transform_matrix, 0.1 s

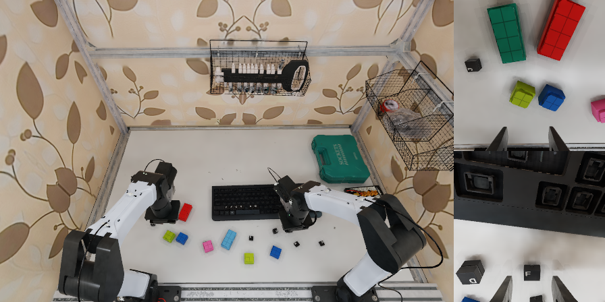R 222 -172 24, -3 -1 -100, 17 -99 0, 36. L 218 262 103, -1 0 -100, -1 -100 0, 36. Camera -123 52 905, 63 1 -78, 0 -100 -1
right matrix: 0.985 0.171 -0.026 0.222 0.171 -0.985 -0.006 -0.172 -0.027 0.002 -1.000 0.024; gripper: 0.036
left matrix: 1.000 -0.007 -0.012 0.218 -0.007 -1.000 0.003 0.262 -0.012 -0.002 -1.000 0.103; gripper: 0.036

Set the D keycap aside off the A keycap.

right matrix: 0.976 0.220 -0.008 0.222 0.220 -0.976 0.006 -0.135 -0.006 -0.007 -1.000 0.058
left matrix: 1.000 -0.007 -0.012 0.218 -0.007 -1.000 0.002 0.263 -0.012 -0.002 -1.000 0.103
